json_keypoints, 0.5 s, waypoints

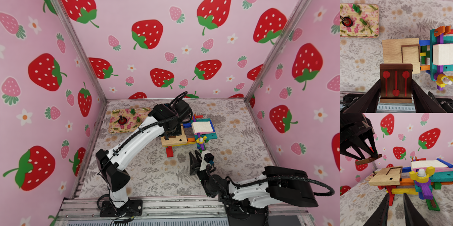R 201 -53 187, 95 32 0, 31 -92 -23, 30. L 287 66 265, 40 0 -92, 7 -100 3, 59. Camera -107 71 893, 63 -1 -78, -2 -100 0
{"right": {"points": [87.9, -91.7, 186.9, 193.6, -29.9, 192.8, 209.3, -75.9, 181.2]}, "left": {"points": [239.8, 66.3, 375.4, 290.2, 26.5, 266.5, 284.8, 105.6, 264.0]}}

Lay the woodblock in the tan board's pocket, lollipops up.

{"right": {"points": [87.9, -91.8, 187.0, 193.5, -29.8, 193.1, 209.4, -76.1, 181.4]}, "left": {"points": [272.5, 22.4, 343.1, 323.2, 9.6, 233.5, 318.5, 47.8, 233.6]}}
